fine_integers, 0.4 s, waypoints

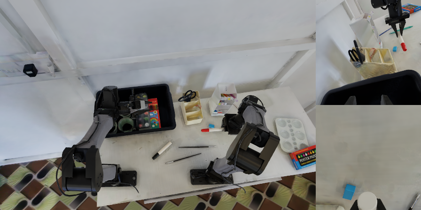R 226 -325 56, 8 18 -98, -100 -2 -9, 17. L 287 57 214, 17 -96 -21, -92 -8 -39, 29. Camera -89 15 900, 49 0 -87, -2 -100 -2
22642,-32540,5628,-21171,20623,984,1661,28718,5658,21414,12826,-16212,14729,2944

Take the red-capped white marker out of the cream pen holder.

20554,-31278,2622,-20835,20916,2730,0,28696,5640,21439,12829,-16198,14717,2940
